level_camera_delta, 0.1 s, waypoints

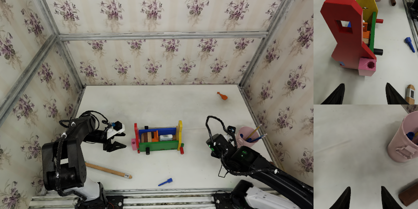R 310 754 366, 23 72 65, 94 1 -34, 47. L -165 757 403, 82 56 13, 20 -5 -98, 64. Camera 875, 0 77 64, 100 0 0

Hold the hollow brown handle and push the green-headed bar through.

R536501489503539498501 L490488493483469499476
